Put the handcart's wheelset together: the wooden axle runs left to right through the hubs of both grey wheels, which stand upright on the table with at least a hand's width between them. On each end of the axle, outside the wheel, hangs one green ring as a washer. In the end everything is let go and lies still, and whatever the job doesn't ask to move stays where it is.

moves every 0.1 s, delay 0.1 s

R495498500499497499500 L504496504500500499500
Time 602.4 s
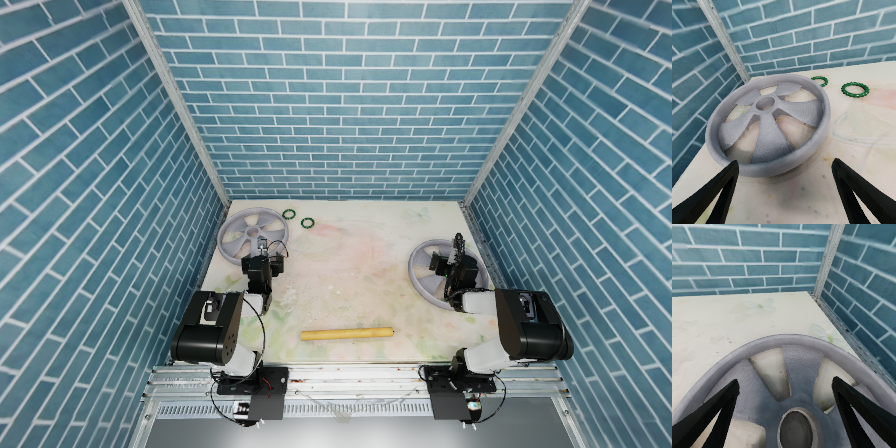C551 R608699379518541589598493483092 L437698373478537590597516518093

R490496500497495497500 L508493507499501498500
R474494499494487494500 L519485520497501495500
R458489498491480492500 L528475534497500492500
R438487493489470491500 L539472548495499489500
R427491485486464490500 L544481552490497489500
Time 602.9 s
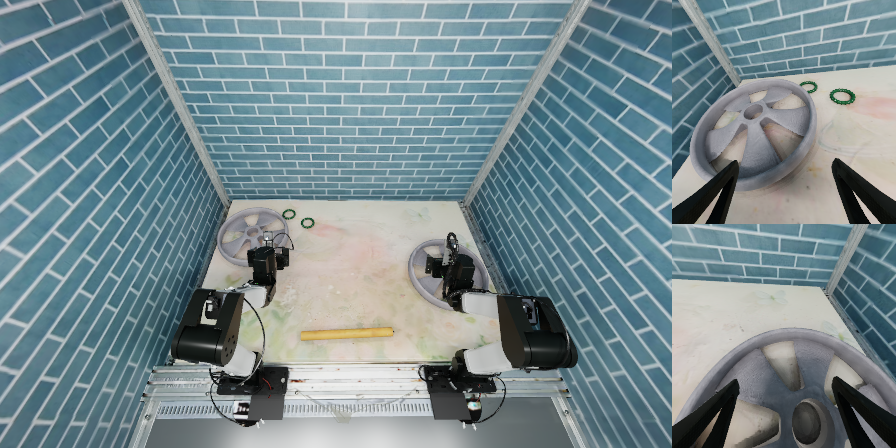C551 R600700377509547588599487496092 L444693381483539590598511514093

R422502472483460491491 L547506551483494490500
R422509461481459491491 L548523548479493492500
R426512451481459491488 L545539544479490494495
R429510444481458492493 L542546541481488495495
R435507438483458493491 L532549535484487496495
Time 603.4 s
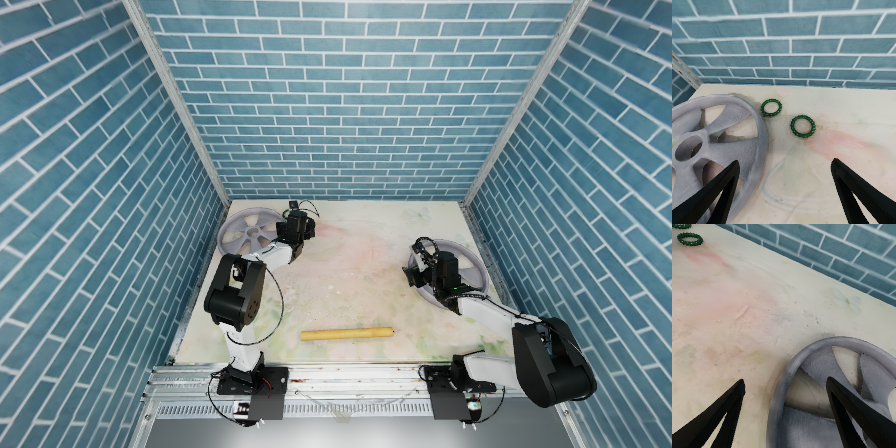C551 R570700365474563573586481547079 L467692406488553584599501514090

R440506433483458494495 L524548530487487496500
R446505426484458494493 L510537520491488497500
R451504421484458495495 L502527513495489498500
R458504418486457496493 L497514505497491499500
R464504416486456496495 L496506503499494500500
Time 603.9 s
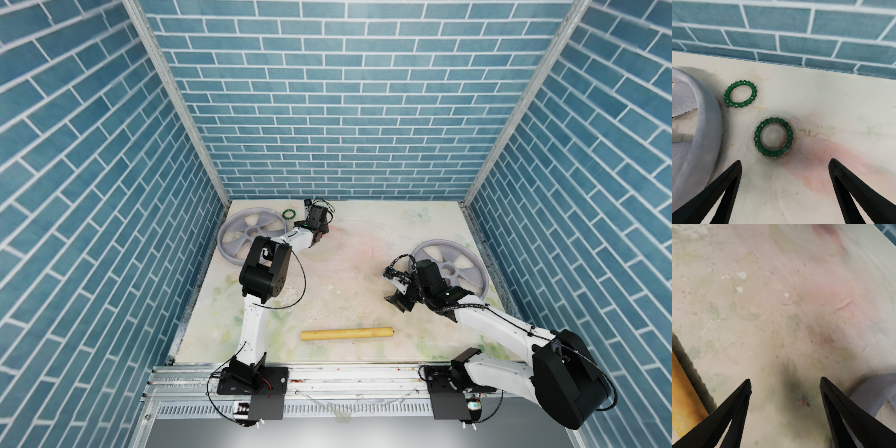C551 R548703338450578537547488587067 L476707417483564575597498524086

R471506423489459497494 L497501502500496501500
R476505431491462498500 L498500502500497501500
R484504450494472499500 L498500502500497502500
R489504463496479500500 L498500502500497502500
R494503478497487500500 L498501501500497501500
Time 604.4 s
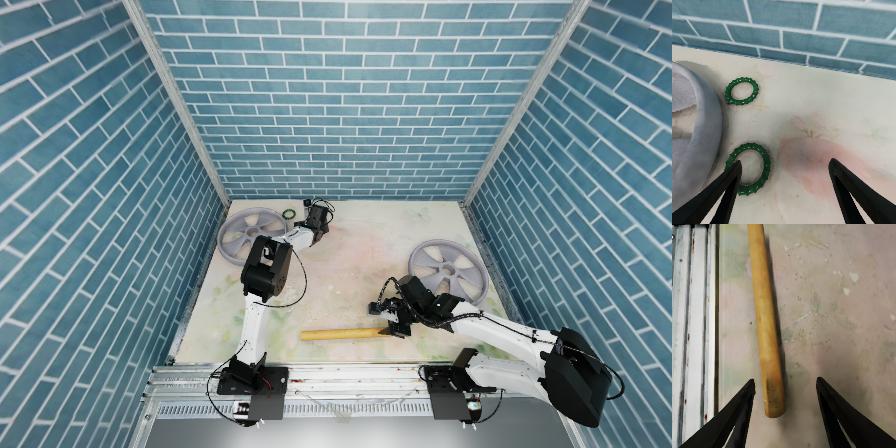C551 R539706313444583504502497600060 L476708418482565574596497527086

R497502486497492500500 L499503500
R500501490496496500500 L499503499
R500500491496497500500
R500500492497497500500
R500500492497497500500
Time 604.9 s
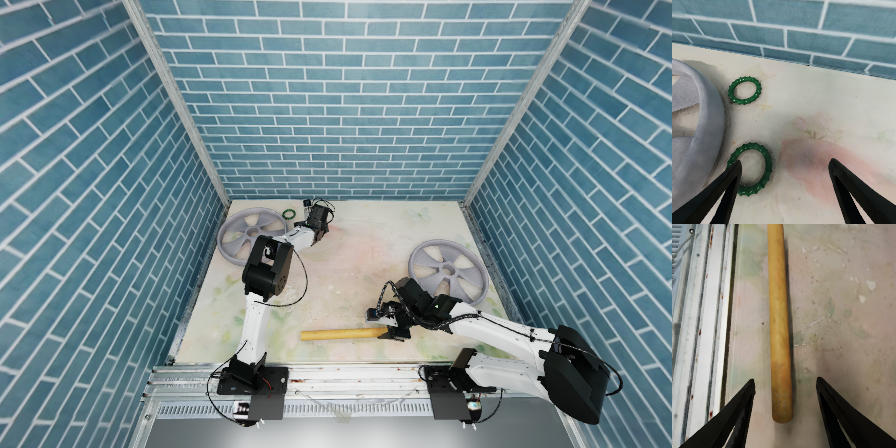C551 R538707310444583500496498600060 L475709418479565573596498529086

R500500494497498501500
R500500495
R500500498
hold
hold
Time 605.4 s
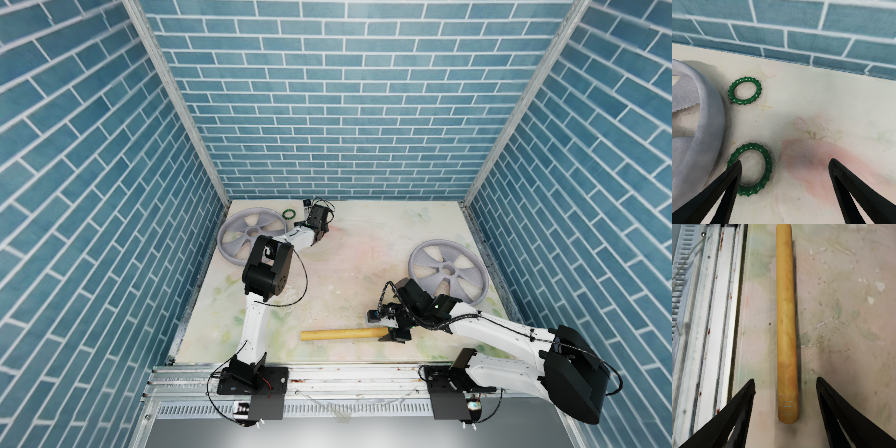C551 R538706309444583496493500600060 L475708418479565573596498529086

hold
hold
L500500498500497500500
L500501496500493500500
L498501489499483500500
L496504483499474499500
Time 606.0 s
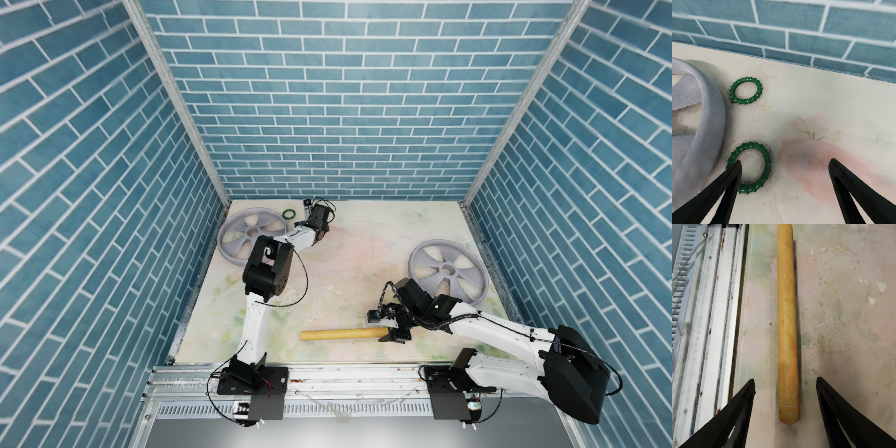C551 R538706308444582496493500600060 L476708418477565573595497532086

L492507476498466500500
L487509471497461500500
L483509469497462502500
L479508467496465503500
L478508469495473504495
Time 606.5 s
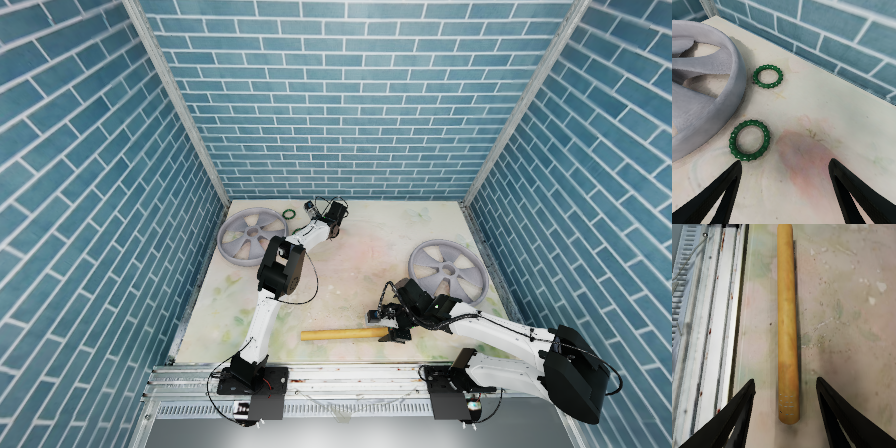C551 R538707308444582496493500600060 L479707414455565561577492564086

L480507473495479505495
L483507478495487505500
L486506484496492505500
L489505487496496505500
L491504490496497505500
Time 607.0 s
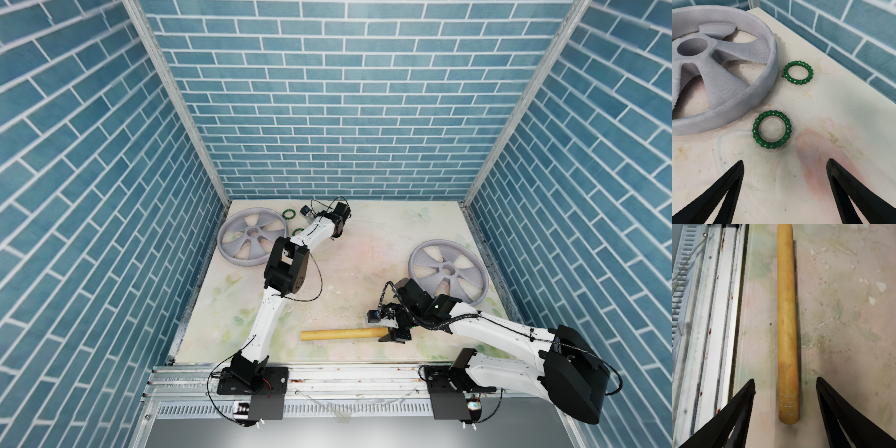C551 R538707308444582496493500600060 L475707410444566551562493578082

L492504491496498505500
L493504492497499505500
L494504494497499504500
L496504496498500503500
L497504496
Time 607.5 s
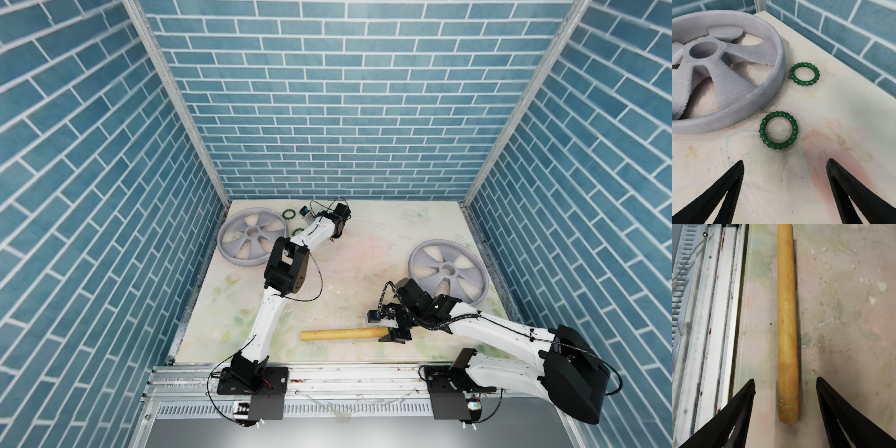C551 R538707308444583496493501600060 L474707408441565549561496579082

L498504498
L499503498
L500502499
hold
hold
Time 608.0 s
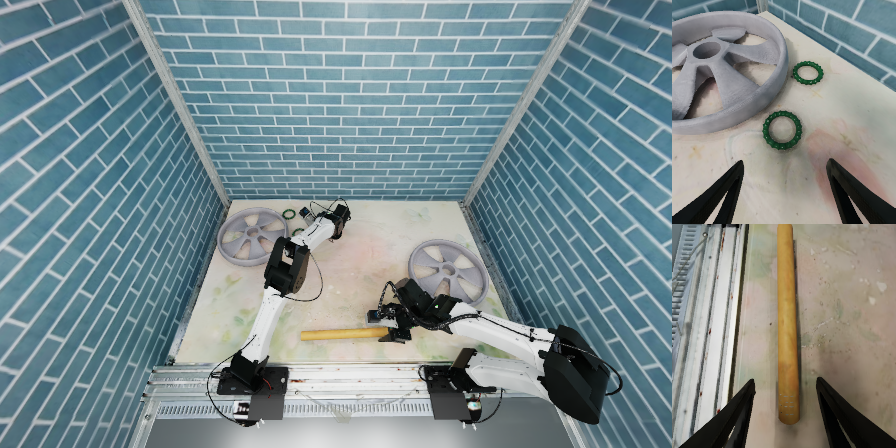C551 R538707308444582496493500600060 L473708407440565548561498579082

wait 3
L498503502
L496505504
L490511509
L485516514
L480519517
L477521519
L481516518
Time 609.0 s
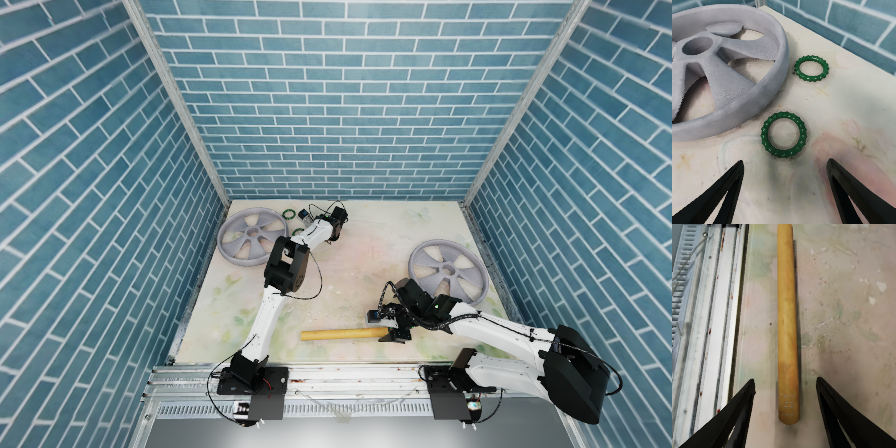C551 R538707308444582496493500600060 L470714409440564547561500579082

L487512516502500497500
L494507512502501497500
L497505510502501497500
L498504508501501497500
L498503506501500497500
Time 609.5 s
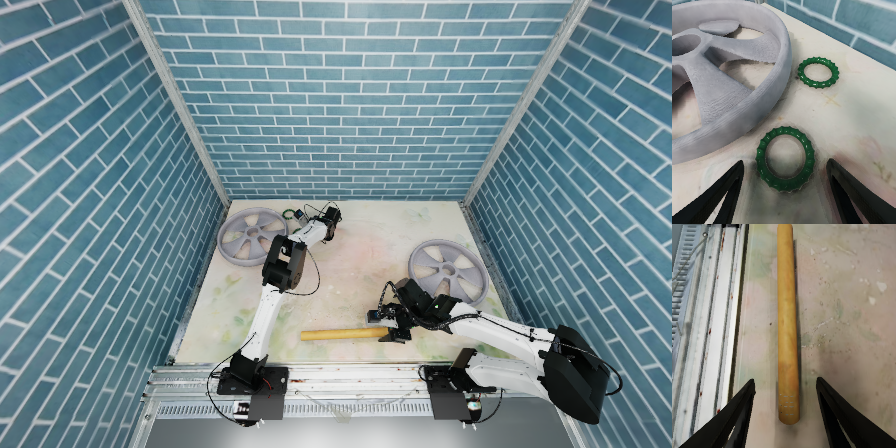C551 R538707308444582496493500600060 L466717412439564547561500579082

L498503505500500497500
L498502505501500497500
L498501505501500497500
L498501505501500497500
L500501503500500497495
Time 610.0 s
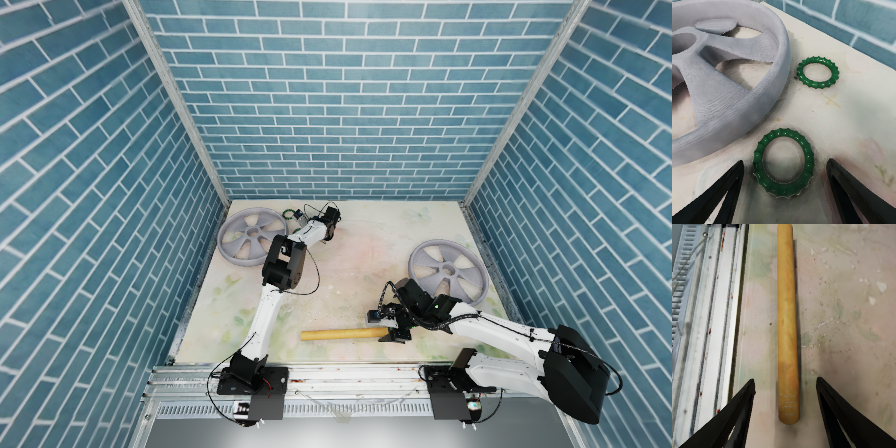C551 R538707308444582496493500600060 L465718413439564548561499579082

L501500502500500498495
L502499501500500499493
L502498501501500500493
L502499501501500500493
L502499501501500500493
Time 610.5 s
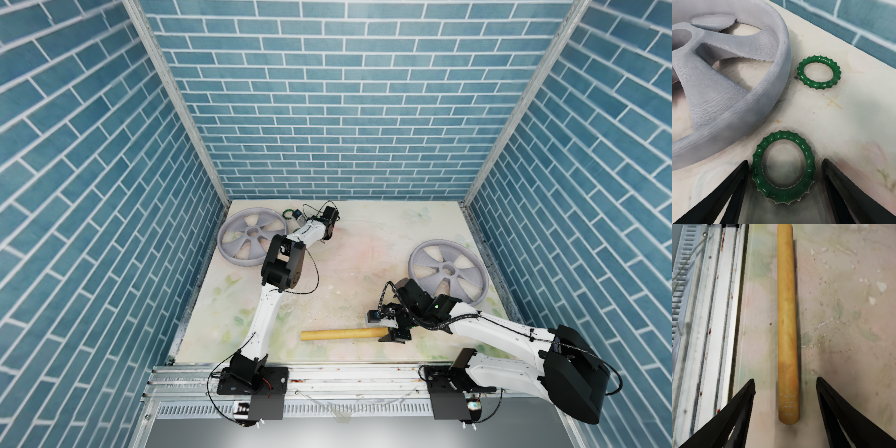C551 R538707308444582496493500600060 L464719413440565547561499579072

L502498501501500500493
L502498501501500499493
L501499501500500500493
L501499500500500500493
L501499500500500500493
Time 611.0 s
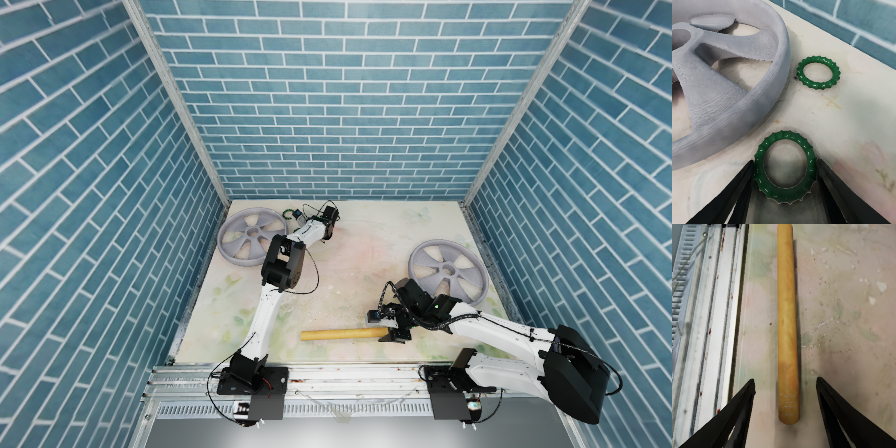C551 R538707308444582496493500600060 L465718414441565548561498579061

L499499499500500500495
L499499499500500500495
L505496500499503500506
L512492500497506500500
L528486502495513500500
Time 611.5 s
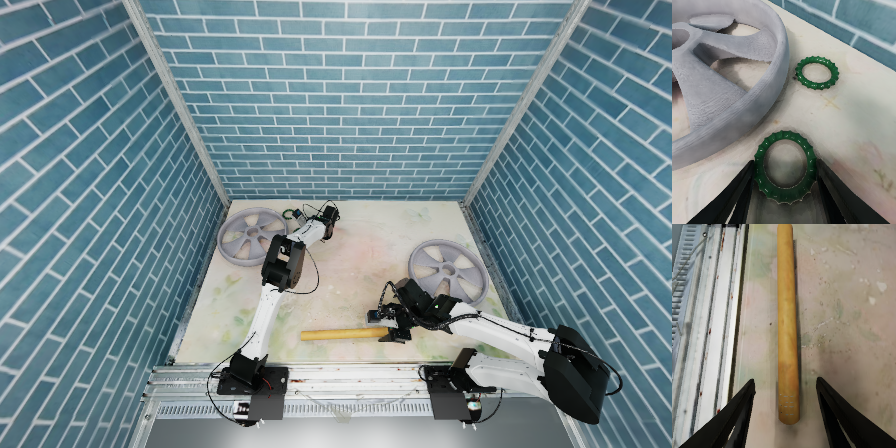C551 R538707308444582496493500600060 L465718414441565548562498579060

L546480505494521499500
L568479506493530498500
L582479505493536496500
L589481504495539495500
L591482505497540493500
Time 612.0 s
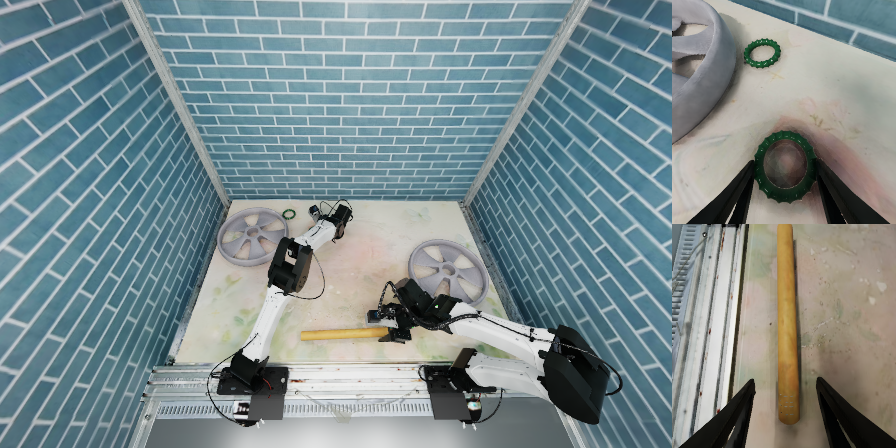C551 R538707308444582496493500600060 L485716414458571556582503558060

L592483503500540492500
L593482502502540492500
L594484498504541492500
L596485494505542492500
L596489489507543493500
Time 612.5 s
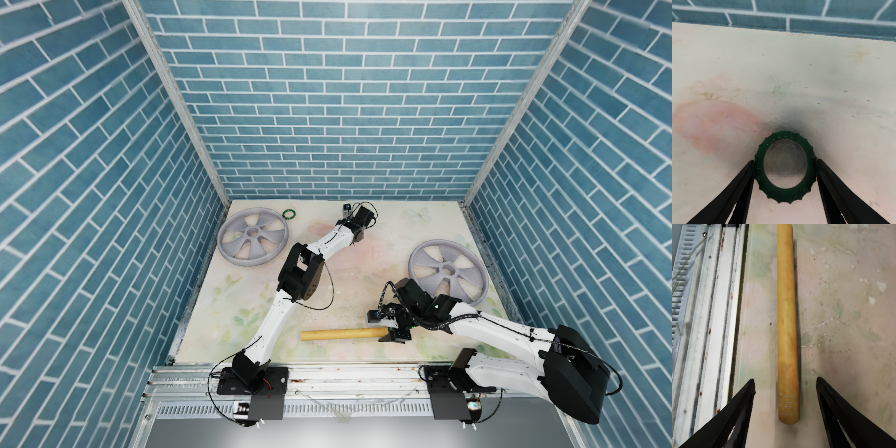C551 R538707308444582496493500600060 L519712412494575566599497513060

L595492485509544494500
L588496483511543496500
L582499482513542498500
L564504486513535499500
L549507489512529500500
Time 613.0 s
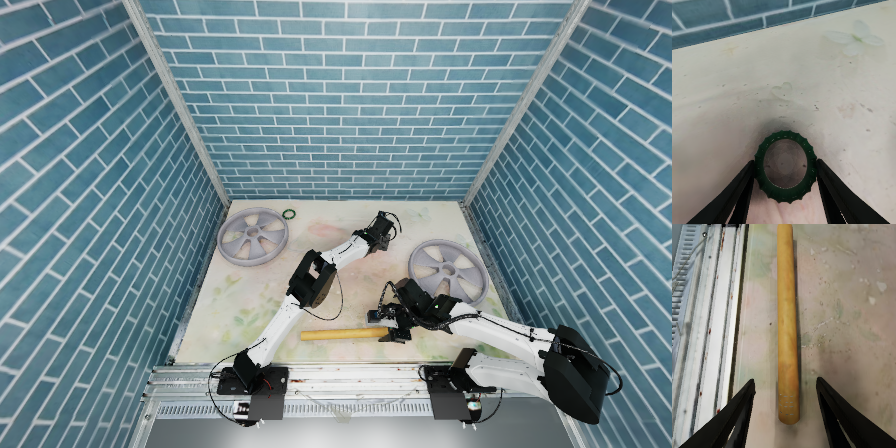C551 R538707308444582496493500600060 L550713404530570564592494462060

L530507496509519499500
L518508500507512498500
L510506502505507498500
L507505502504504498500
L506502502503503497500
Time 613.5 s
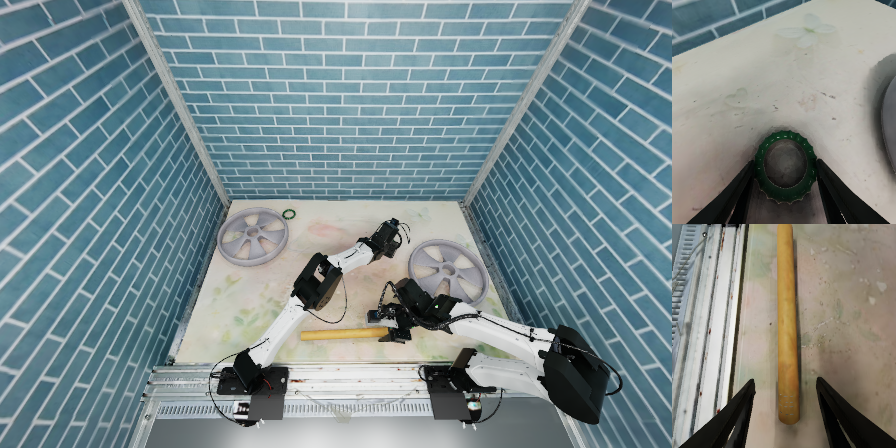C551 R538707308444582496493500600060 L559717401541567562584499445060

L506501502503503497500
L505501501502502497500
L505500501502502498500
L504501501502502498500
L504501502502502498500
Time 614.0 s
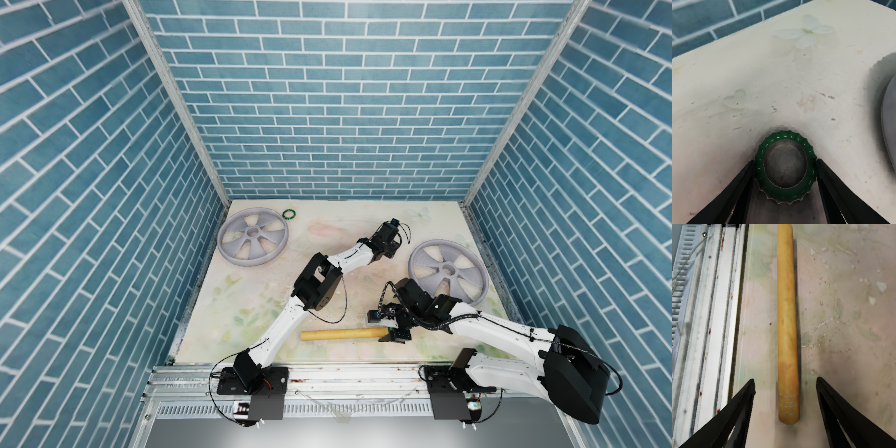C551 R538707308444582496493500600060 L559717402542566562583499445060

L504501501502502498500
L503501501
hold
hold
hold
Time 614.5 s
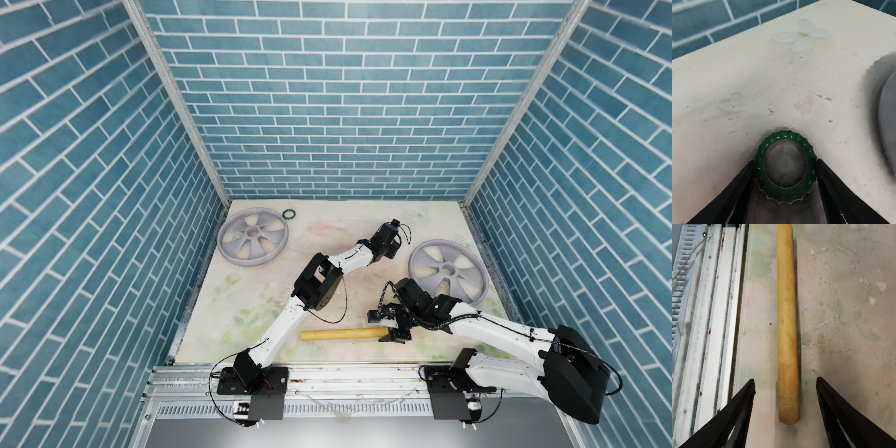C551 R538707308444582496493500600060 L560717402544564562582499443060

hold
hold
hold
L499500500499500500529
L499500500499500500529
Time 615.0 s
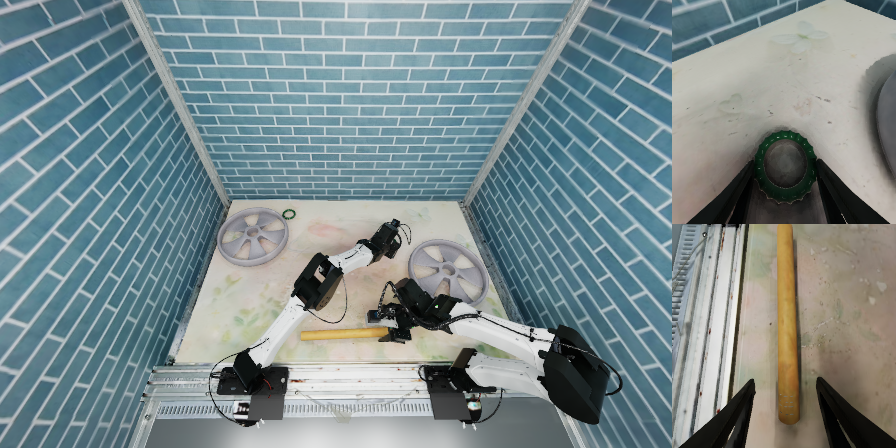C551 R538707308444582496493500600060 L560717402545564563582498443066

L499501500499500500518
hold
hold
hold
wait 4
L500496500
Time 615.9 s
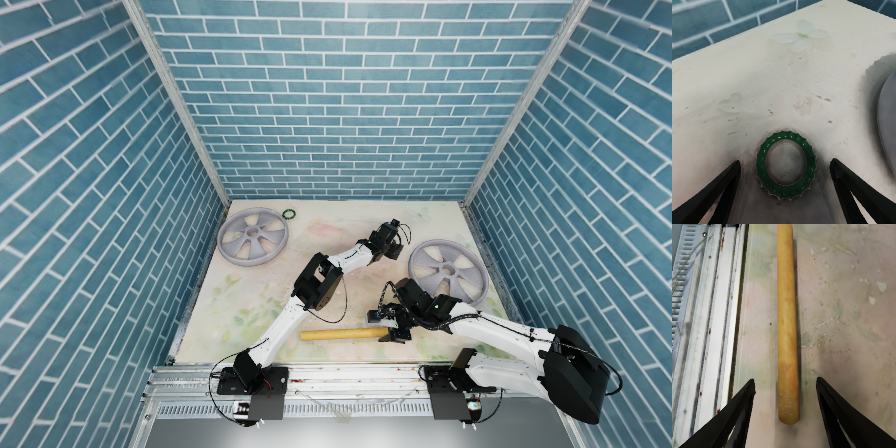C551 R538707308444582496493500600060 L560717402545564562582498443089

L500491500
L495478504500498500500
L490465508499496499500
L473452518498490498500
L459441526497486497500
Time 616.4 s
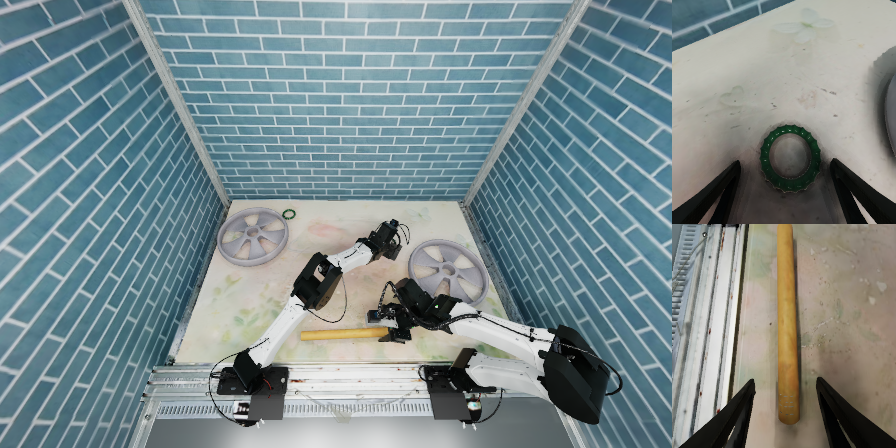C551 R538707308444582496493500600060 L558718402542568560583498444089

L439440531496481497500
L426436534496478498500
L419439531497477498495
L416446527497476499495
L415456520496476500493
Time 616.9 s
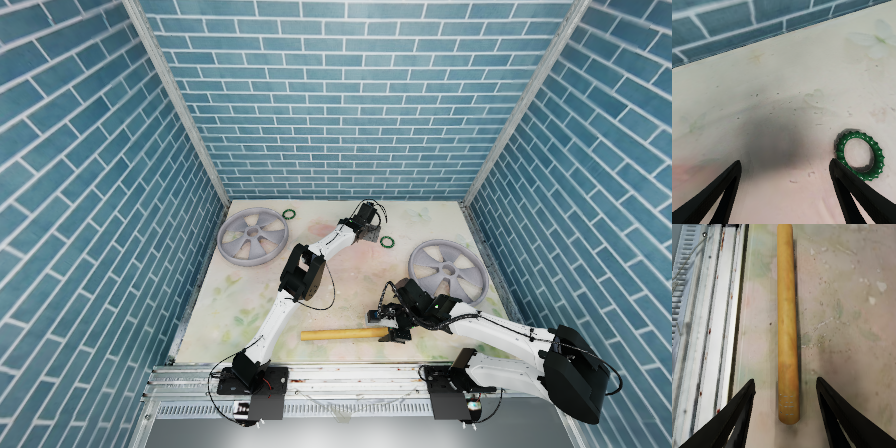C551 R538707308444583496493500600060 L532708414527574561594494466086

L414465514495476501493
L412472507494476501493
L410476503494476502493
L409477498494475502493
L410476496495475502493
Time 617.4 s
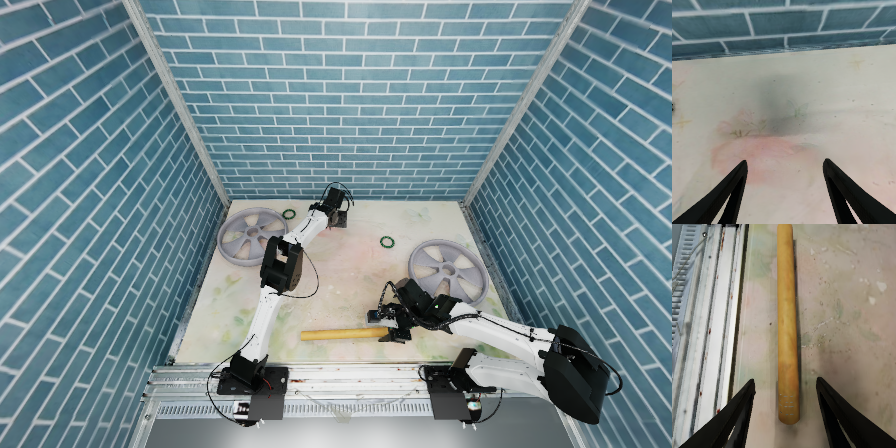C551 R538707308444583496493500600060 L497705421508581558600494496074

L411479492495474501493
L411481489496474501493
L420487488496475501493
L428490488497476501493
L450490491499482501493
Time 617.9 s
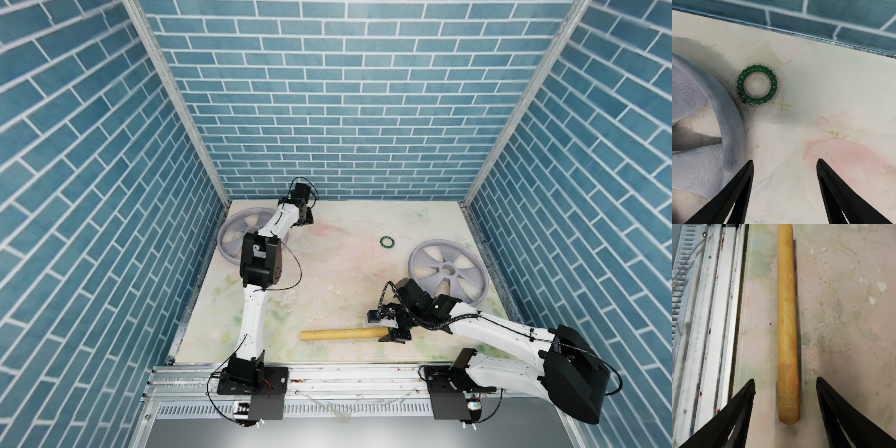C551 R538707308444583496493500600060 L462707420490587548596495529061

L467491492500486501493
L480491492500491502493
L489488494501494502495
L495486495502497502500
L497486496502498502500
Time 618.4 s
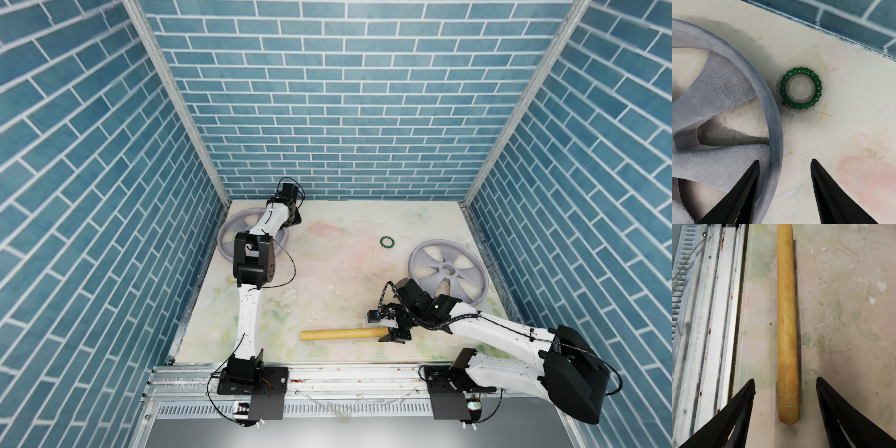C551 R538707308444583496493500600060 L451708419485588545591495541051

L497485496502498502500
L497482498503498502500
L497482499503498502500
L498483499503499502500
L499488500
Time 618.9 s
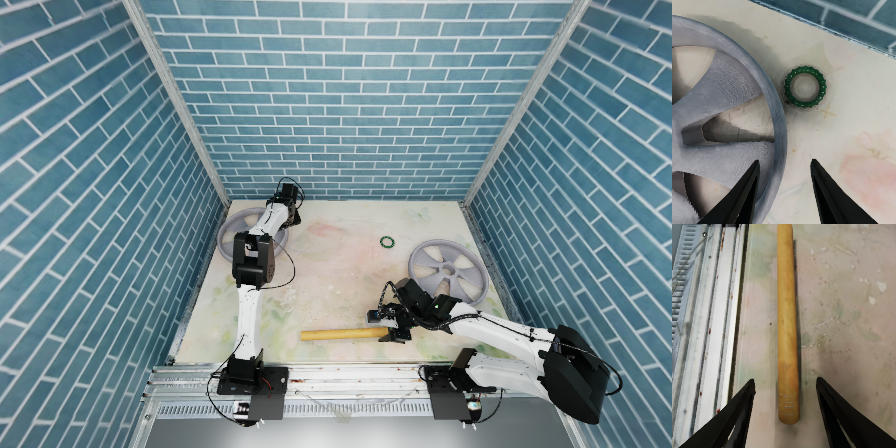C551 R538707308444583496493500600060 L451707418483588545590496543051

L500495499
L500502499
L501505499
L501504499
L501504499
L500504499
L501504500
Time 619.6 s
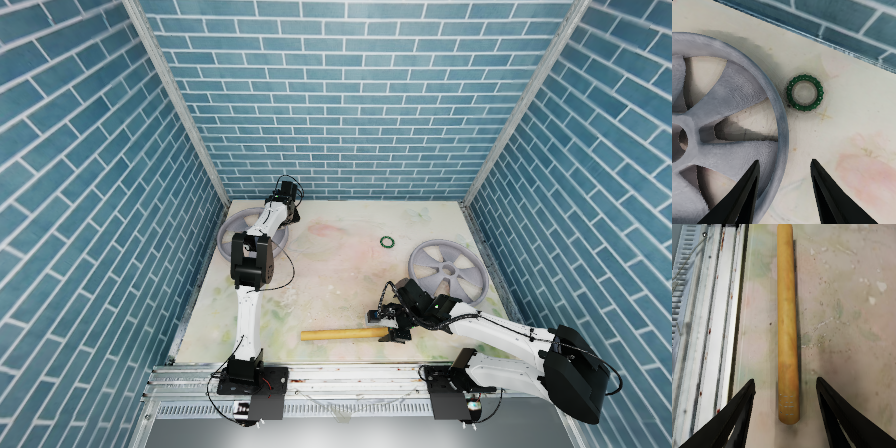C551 R538707308444583496493500600060 L450704418482587546590496543051

L500503500
L501502501
L500502501
L500502501
R498503500 L499504503499499500500
R496506501 L498506505
R491515502 L496514510499497500500
R487522503 L494524514498496500500
R483525502 L492534515496496500500
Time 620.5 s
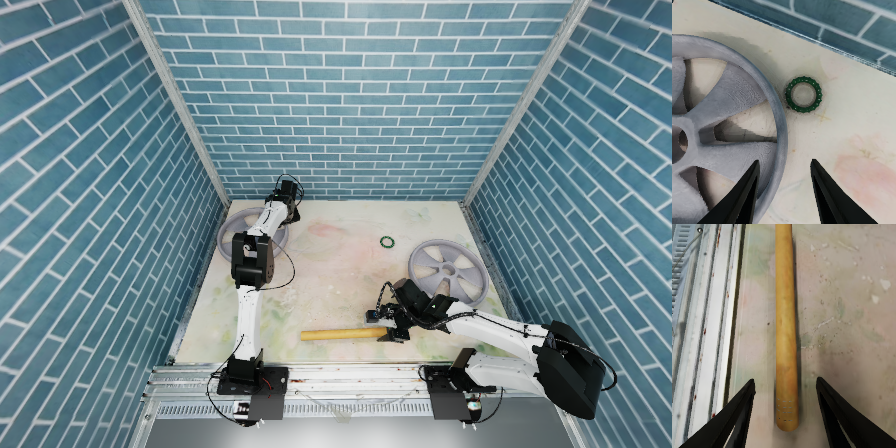C551 R537710309445583495493501600060 L450704420481587547590496544051

R480523503 L490539513496496500500
R480515505503501503500 L488534510496497500500
R482510505503502503500 L489527509498497500500
R486505505503502503500 L492517509
R490503504502502503500 L494511507
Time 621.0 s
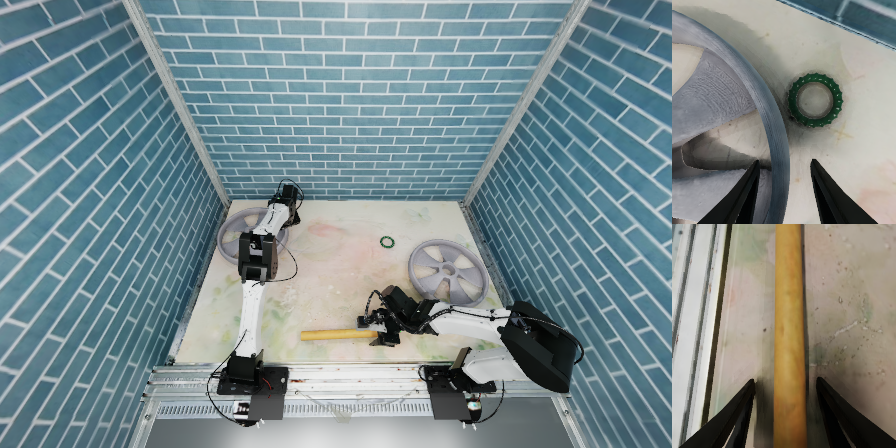C551 R532719308446584494492501600060 L448715423480589542589498546051

R494502502 L496508506
R496501501 L496507506
R498500500 L496507505
L496508505
L496509504
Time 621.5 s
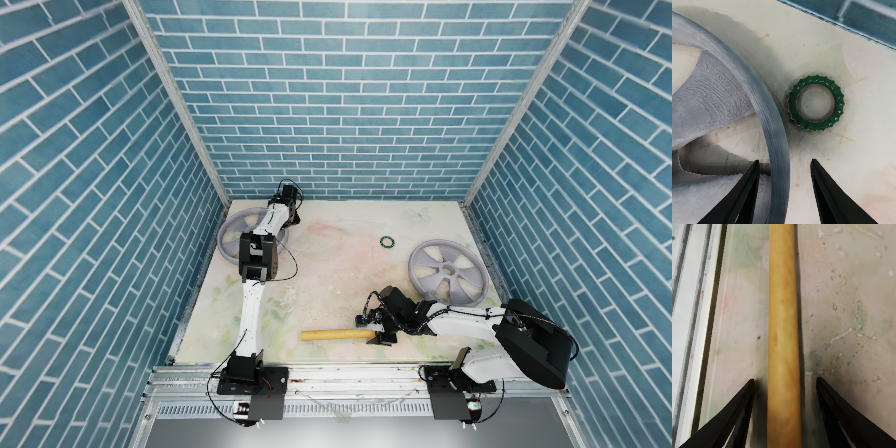C551 R530719309444583496493499600060 L448716424480588542589498546051

L496508504
R499501499499500500460 L496507503500499500460
R499501499499500499460 L497504503500499500460
R500500500500500500460 L499500503501499500468
R500500500500500500472 L502499500500499500484
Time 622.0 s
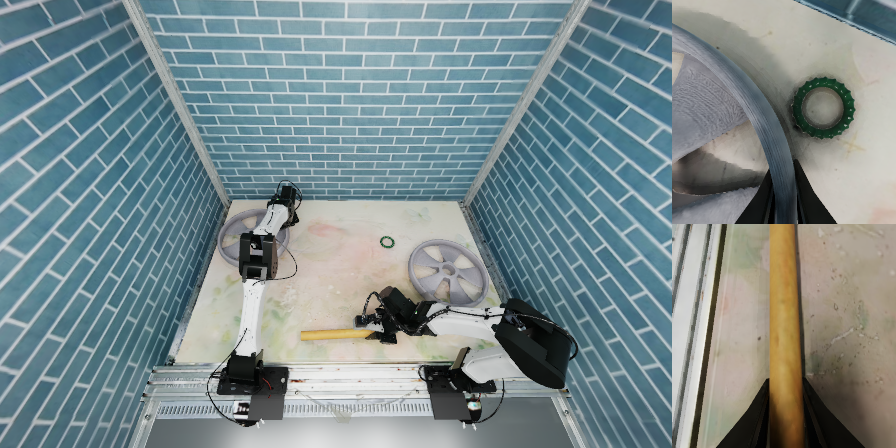C551 R530719309444583496493500600029 L446718425480589542588497548017

R500500500500500500472 L501499500500501501484
R500500500500500500472 L501499500500501501484
R499496501 L501495500
R499492503501499500490 L501492500
R499481509503498500490 L502480498500501500490
R499470514505498501490 L503468496500501499490
R502459523509498502490 L508449490502501494490
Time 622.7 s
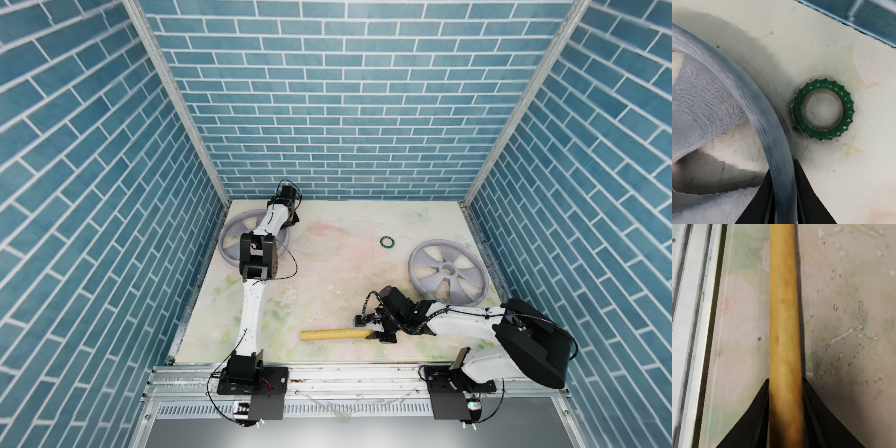C551 R530718309445583496493500600029 L447717425481589541587496549017

R503449530512498504490 L512432486504501490490
R506446536515499505490 L518412478506501484490
R509448538515499505490 L525394470509500478490
R515453538516499503490 L527384465511500474490
R518455538516500503490 L528384461513500471490
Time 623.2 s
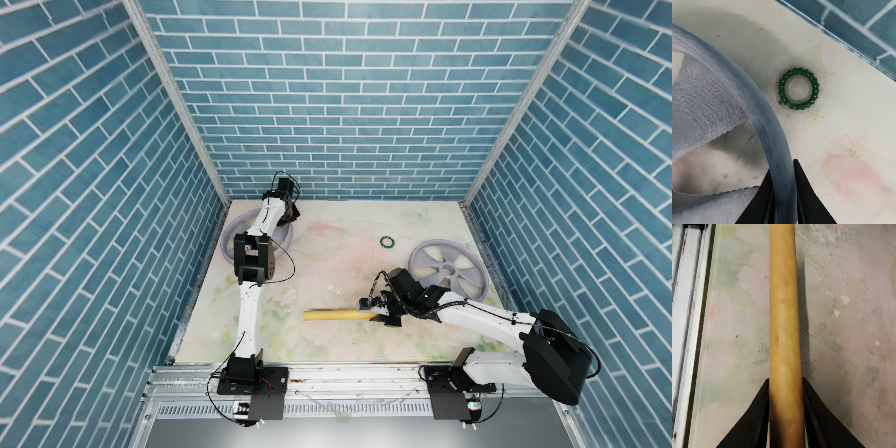C551 R533704321444582507496489599029 L453702419496591541585481549017

R520455538518500502490 L527393458513500468490
R521454538519500502490 L525402454511500465490
R522454539520499502490 L523408451512500462490
R524454539521499501490 L524408450513500459490
R522456536522497499490 L524410447515501457490
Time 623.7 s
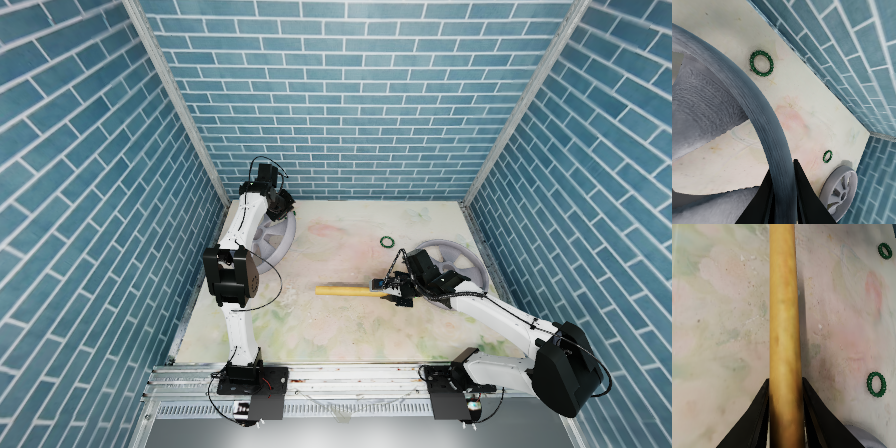C551 R543694336445581523502474596029 L461670403528582550569446549017

R518457533522495498490 L524409449518501455490
R508462527521493498490 L523416452520502456490
R502466522519493498490 L522423454521503457490
R493473515514494500490 L520433460520504461490
R487476512511496501490 L518440464520505464490
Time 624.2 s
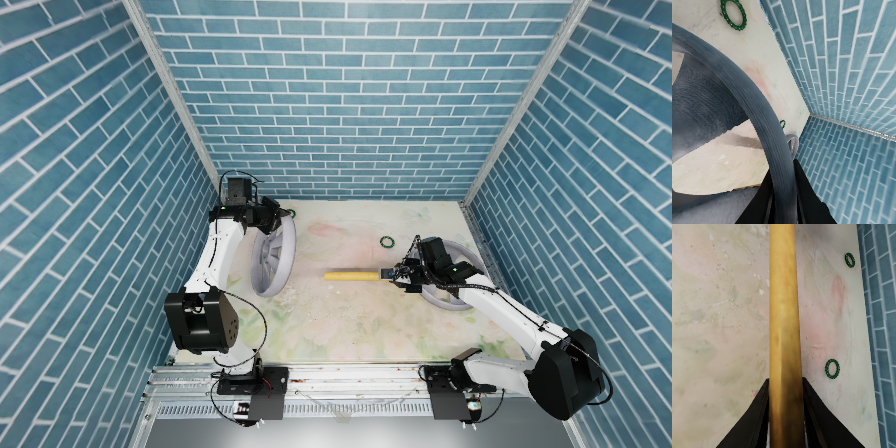C551 R549687346448578535498458591029 L464653383556557561532418547017

R482478510509497502490 L516444469520506469490
R479480510508498503490 L515447471520507472490
R479480511508499504490 L514449473520507476490
R479479512508501504490 L512451474520507479490
R480478513508501505490 L512455475518507482490
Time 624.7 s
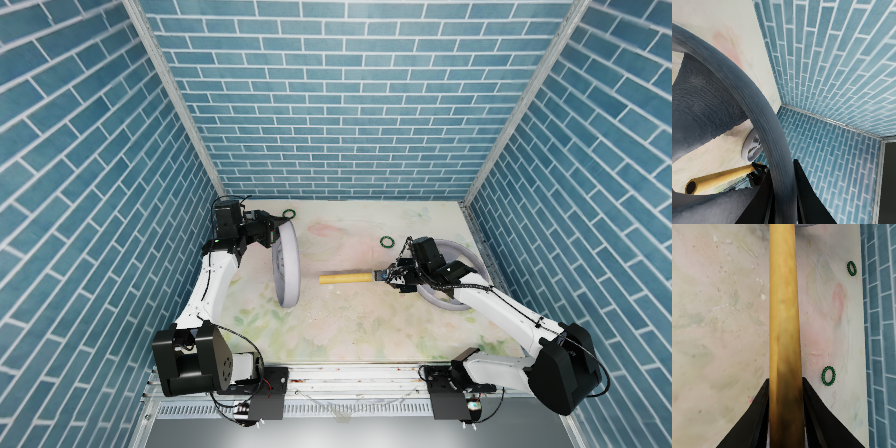C551 R544687345449579534492456589029 L466649374566533567503409541016

R481477513507501505490 L511459477517508484490
R485477514507502506490 L513467480514509487490
R487477513507502506490 L513474482511509489490
R489478512507501506490 L516481484508510492490
R491478511507501505490 L518486486507510494490
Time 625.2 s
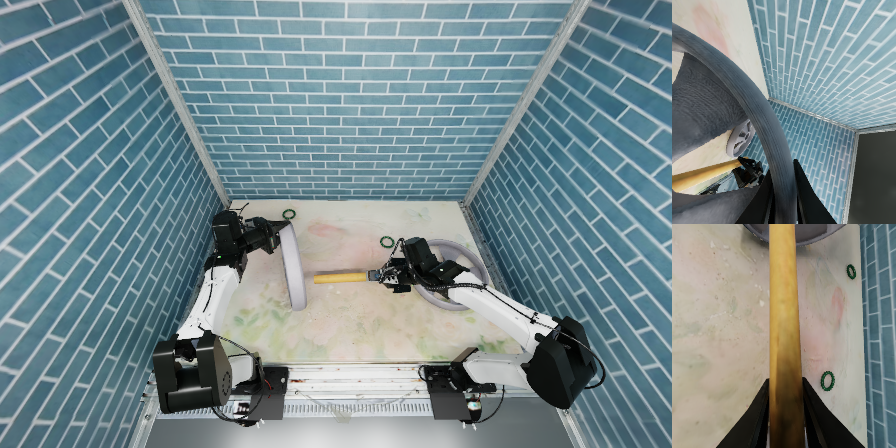C551 R540687346449579535493455589029 L467649371570521568490408539016

R492478511507500505490 L519486486507511495490
R492478511507500505490 L520488487506511495490
R492478511506500506490 L519486487506511496490
R492478511506500505490 L517483488507510496490
R493481510506500505490 L514480488507509496490
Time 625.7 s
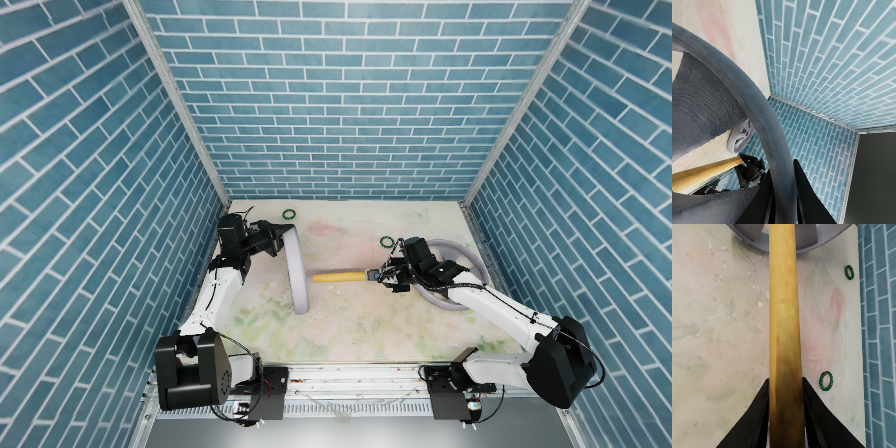C551 R539685347449578537494454589029 L470652370572522566489409541016

R495487506504500504490 L512480488508509496490
R498495502 L511480488508508496490
R500498500 L511480488508508496490
L511480488508508496490
L510480489507508496490
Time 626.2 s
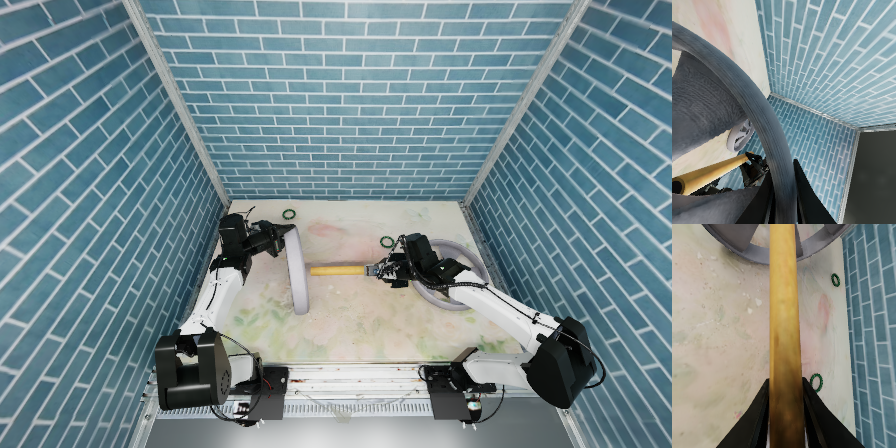C551 R537682349446574540495450586029 L471652370573521565489409541016

R500499498 L508481490507507497490
R500499498 L505484492506505498490
L503489495504502500490
L501495498
hold
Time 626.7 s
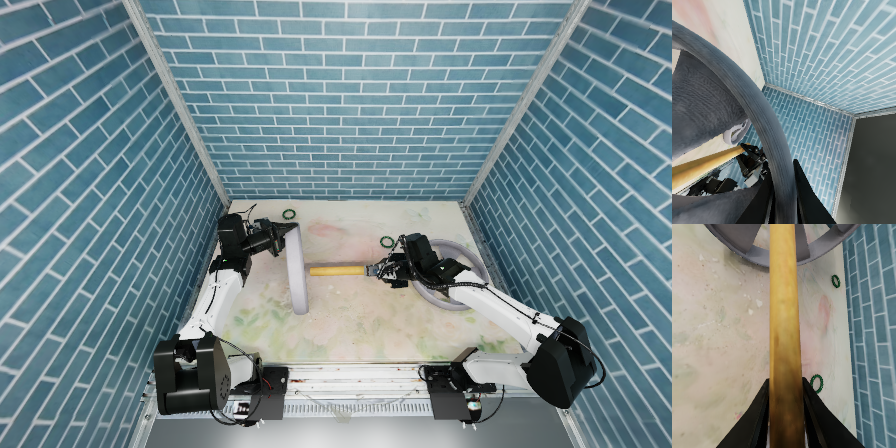C551 R537682349446574540495450587029 L473647367578514561489407536016

L498502502
L498502502
L498503502
L498503502
L498502502
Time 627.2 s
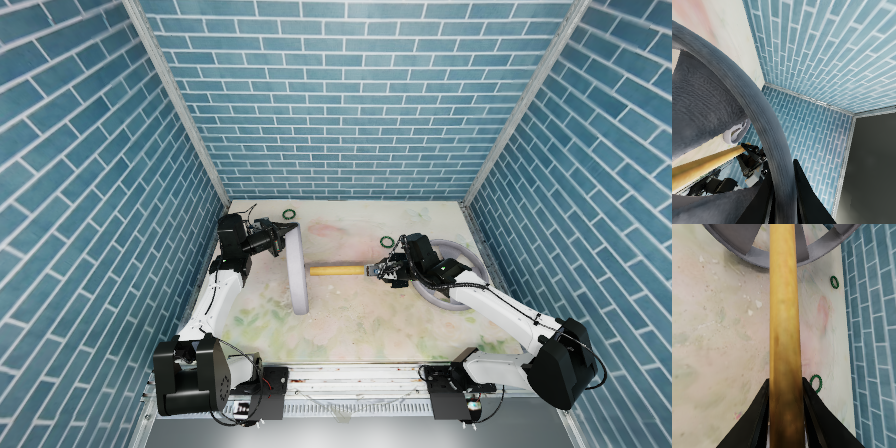C551 R537681349445574540495450586029 L474647367578514561489407536016

L498501502
L498501502
L498500503
L499499502
L499499502
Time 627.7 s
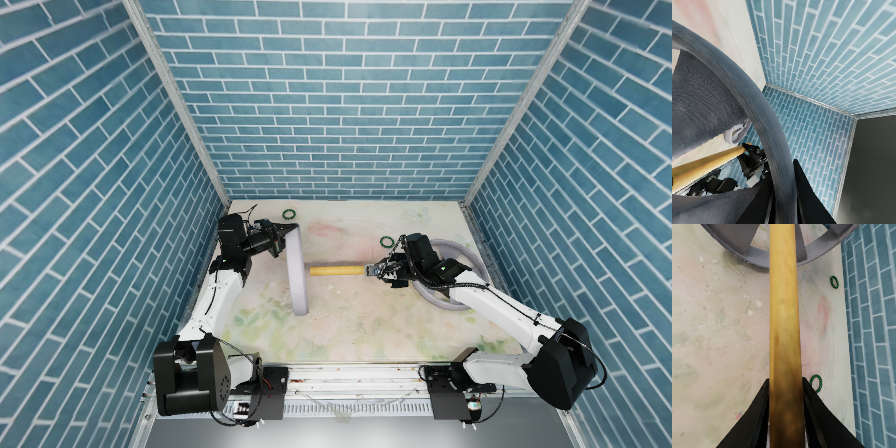C551 R537681349445574540495450586029 L474647367578515561489408537016

L500499501
L500498501
hold
hold
hold
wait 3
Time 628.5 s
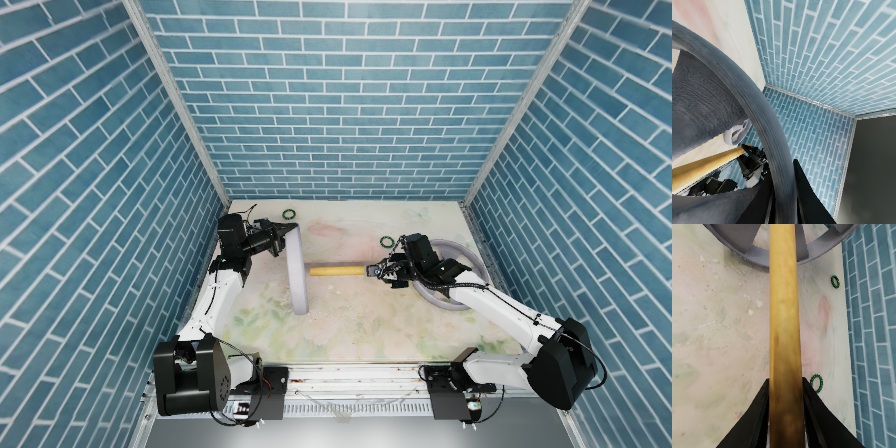C551 R537681349446574540495450586029 L473647367578515561489407536016

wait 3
L502501500500501500490
L505501499500502500490
L511502498500504499490
L517502497499506499490
L521503496499507499490
L522501495500508499490
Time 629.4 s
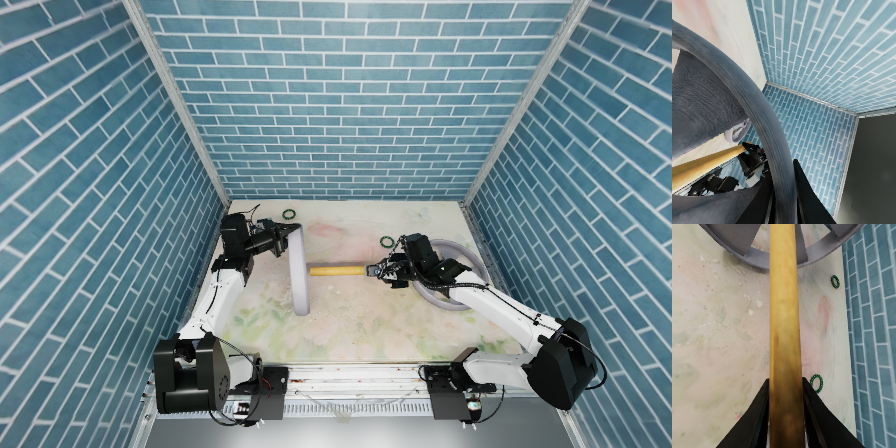C551 R537681349446574540495450586029 L476648367580516558491408537016

L520499494500507499490
L518498494501506499490
L517498496501506499490
L517498497501506499490
R499500500 L518498500500506499490
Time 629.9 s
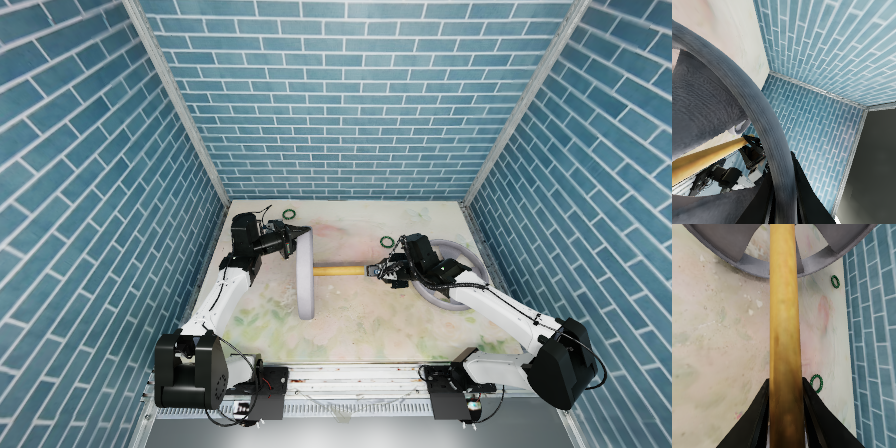C551 R537681349446574540495450586029 L484649365584516552494408539016

R497500500 L520498501500507499490
R493500501 L523497502500508499490
R489500501 L524498501500508499490
R485499502 L521498500500507499490
R482499503 L518498499500505499490
